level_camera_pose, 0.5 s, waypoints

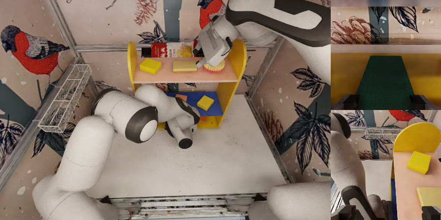R 119 347 557, -64 77 -1, -2 0 100, 76. L 85 853 624, -2 50 86, 100 0 2, 55. Camera 894, -1 77 64, 100 1 0
R530587389436577499498500600076 L521713406498550586600500502055

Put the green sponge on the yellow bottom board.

R530587389436577499498500600078 L522715410498550586600500503053
